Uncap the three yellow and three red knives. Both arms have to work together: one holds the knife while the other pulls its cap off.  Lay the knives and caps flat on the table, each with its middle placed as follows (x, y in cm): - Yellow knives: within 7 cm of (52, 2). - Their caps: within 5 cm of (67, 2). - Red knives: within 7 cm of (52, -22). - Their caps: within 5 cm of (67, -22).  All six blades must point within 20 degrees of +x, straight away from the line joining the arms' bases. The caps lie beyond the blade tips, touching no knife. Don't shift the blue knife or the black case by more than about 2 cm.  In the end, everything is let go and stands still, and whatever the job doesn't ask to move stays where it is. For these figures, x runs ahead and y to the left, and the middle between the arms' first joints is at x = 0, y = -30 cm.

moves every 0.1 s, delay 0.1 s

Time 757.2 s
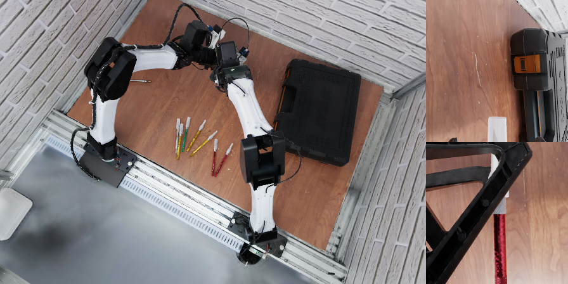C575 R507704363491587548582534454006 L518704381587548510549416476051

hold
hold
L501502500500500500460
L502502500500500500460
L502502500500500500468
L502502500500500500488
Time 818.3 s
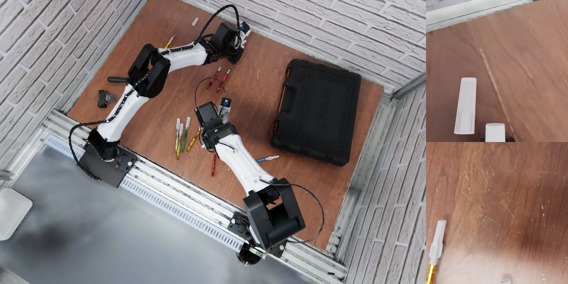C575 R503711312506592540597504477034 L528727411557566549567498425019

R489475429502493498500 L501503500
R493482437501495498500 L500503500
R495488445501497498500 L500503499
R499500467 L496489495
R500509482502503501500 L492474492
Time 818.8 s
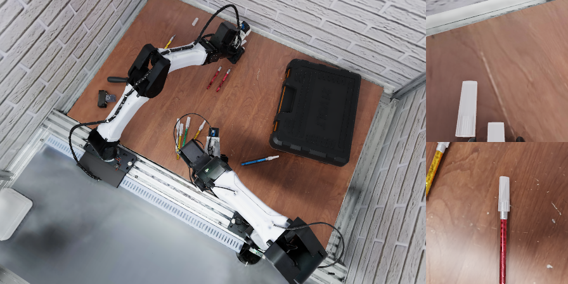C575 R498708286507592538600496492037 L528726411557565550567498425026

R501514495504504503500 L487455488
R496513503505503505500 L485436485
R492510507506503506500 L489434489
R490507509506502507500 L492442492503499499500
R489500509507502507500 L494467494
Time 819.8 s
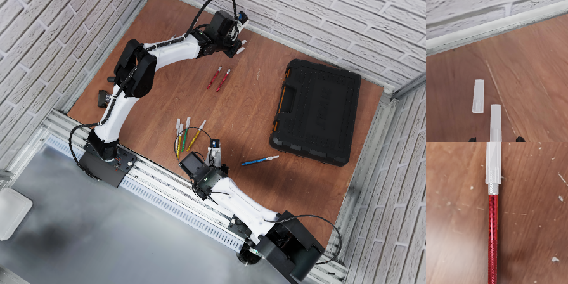C575 R500719281509593536599494490037 L524710407557566550567499426026

R493491505505502505500 L498491496
R494491505504502505500 L498491497
R494491505504502505500 L498491497
R494491505504501505500 L498491497
R493491505504501505500 L498491497
R493491505504501505500 L498490497
R493491505504501505500 L498491497
R493491505504501505500 L498491497
R493491505504501505500 L498490497
R494491504504501504500 L498490497
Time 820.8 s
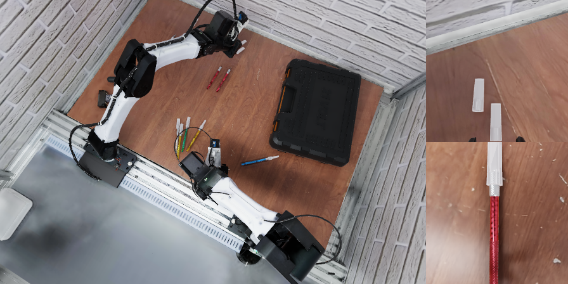C575 R500719282509592537599495490037 L524710407557566550567499426026

R495492504503501504500 L498491497
R496493503502501503500 L498490497
R497495502 L498490497
R497495502 L498490497
R497495502 L498490497
R497495502 L498490497
R497495502 L499491497
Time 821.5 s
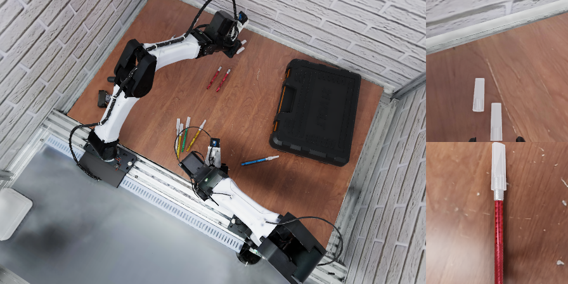C575 R499718282507592539599497489037 L523711407556566550567499426026

R497495502 L500490497
R497496501 L501489498
R498496501 L502491497
R498497501 L502493497
R498498501 L502493497
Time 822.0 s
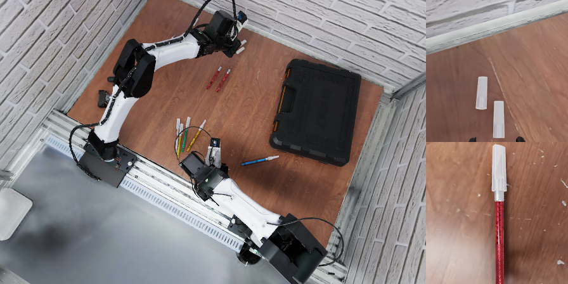C575 R499717283506592539599498488037 L523710407555566550568500426026

R498498501 L502493497
R498498501 L502493497
R498501501 L502493497
R498503501 L502493497
R498511500501501500500 L502494498
R498519498 L501495499
R499526497
R500528496499501498500
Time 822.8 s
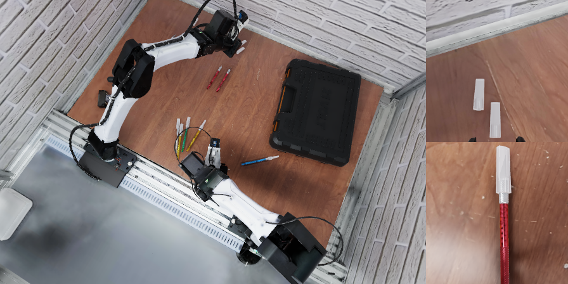C575 R498719283505591540599499488037 L523708406556566551567500426026

R499523499
R499519499
R500516499
R501514498
R501513498
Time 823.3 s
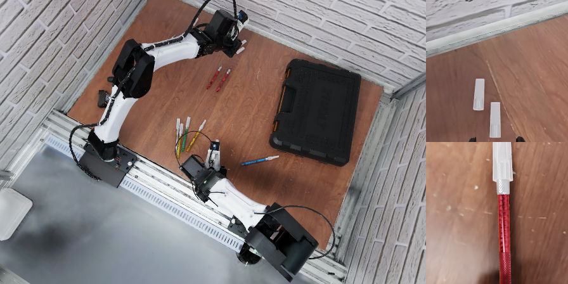C575 R498726282506592540599499486037 L523708406556566551567500426026

R502512497
R502510497500500498463
R503508497500500498463
R503508496499500498484
R504508496499500498494
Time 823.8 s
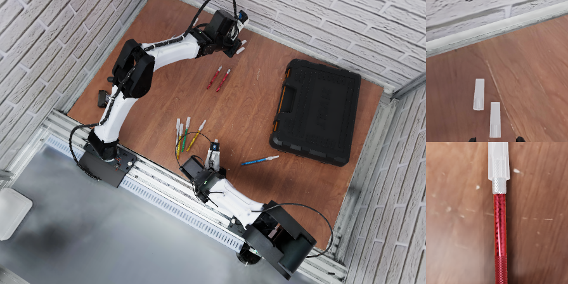C575 R498728282505591541599501486006 L523708406556566551567500426026

R504508496499500497494
R504508496499500497494
R504501496499500497494
R504493496498500497494
R504475496498500497494 L499500499499500499525
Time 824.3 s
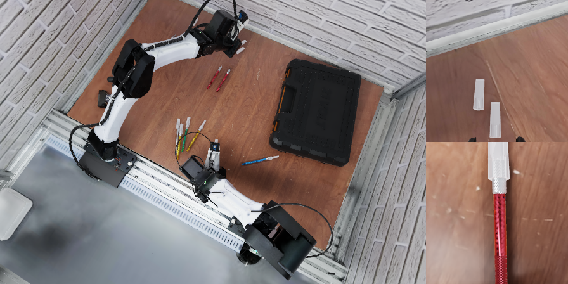C575 R498728282505591541599501485006 L523708406556566551567500426026

R503456499 L497499497497500498525
R501450513501501501494 L491494490491499493513
R505456524500502502494 L487488484485497488500
R512475540498505502494 L482482477478496482500
R512487554498505503494 L479478477474495478500
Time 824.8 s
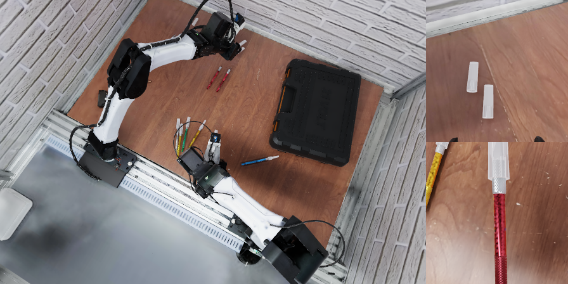C575 R497711289503590544598506481006 L520708401557568545568491427050

R507494564499504506494 L478478475472494476500
R501496569500503508494 L480479473471495475500
R497493574502503511494 L483480470470496475500
R495490578503503512494 L484479469469496475500
R495490578504503512494 L483477470469496474500
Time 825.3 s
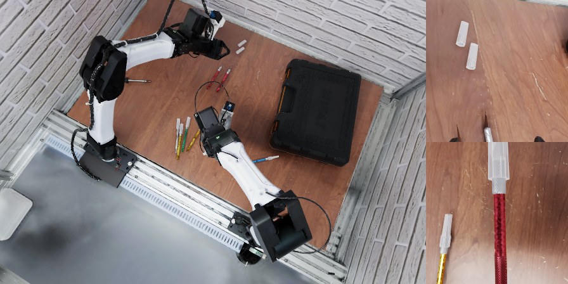C575 R503708315503590543593513467006 L508701391570566528567453443050

R496491578504503512494 L483476470469496474500
R496493576503504512494 L489479473472497476500
R497494575503504512494 L496482477475497478500
R498496565502504510494 L511492486483499483500
R499499554500504509494 L522500493488500488500
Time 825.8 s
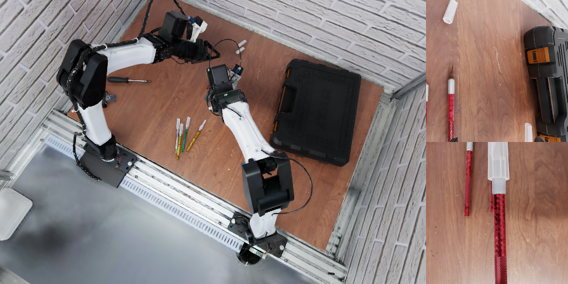C575 R505703348495586550586529459006 L500696381583554514556423469050

R498503536499502507494 L531506500494501492500
R497505524498501506494 L536517502495501495500
R497509509497500504494 L539522502496502497500
R496509504497500503494 L537521504498501498500
R497509502497499502494 L531516507
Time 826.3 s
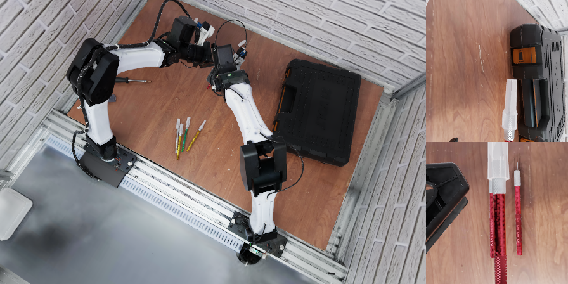C575 R505701361492585553582535456006 L509699379586549510550417475050

R497508502498499502494 L526513508
R497508503 L519510508
R498508503 L513509507
R498508503 L509508506
R498508503 L508509505
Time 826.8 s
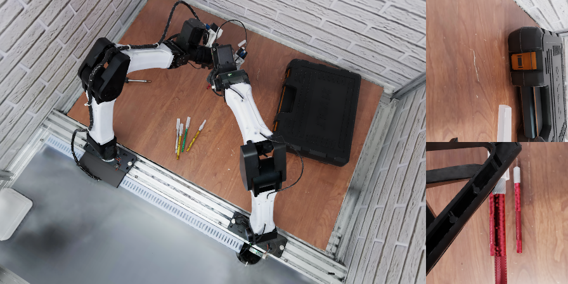C575 R505701361491585552582536455006 L515701380587549510550417475050

R498508503 L508509504
R498508503 L506508502
R498507503 L505506501
R498504503 L505505501
R498499503 L505505501
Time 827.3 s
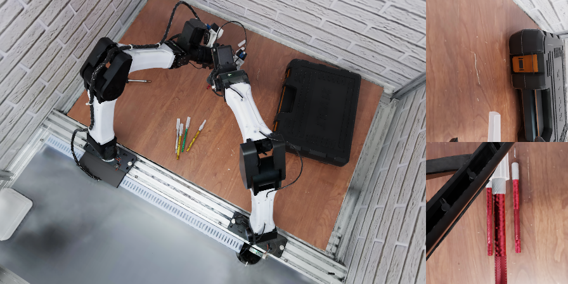C575 R505703360490586550582535455006 L516702381587548511549417475050

R499496504 L505505501
R499496503 L505505501
R499497503 L504505501
R499498502 L502503501
R499498502
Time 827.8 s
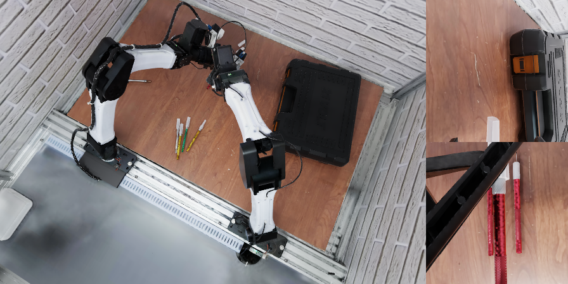C575 R504703361490586550582536455006 L517703381587548510549416476050

R500498502
R499498502
R500498502
R500498502
R500498502
R499498502
R499498502
R499498502
R499498502
R500498502
R499498502
R499498502
R499498502
R499498502 L501501500500500500460
R499498502 L501502501500500500460
R499498502 L501502501500500500468
